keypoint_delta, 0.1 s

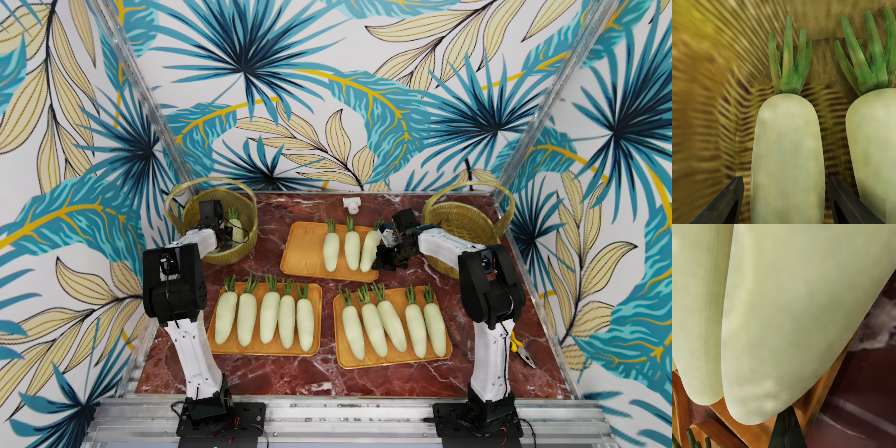R 129 867 509, -53 85 10, 85 51 15, 0. L -398 852 612, -34 77 54, 94 30 17, 60. Camera 889, 0 79 62, 100 -1 0

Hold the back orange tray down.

R504518489513510489514508487 L500500502497499498505501501
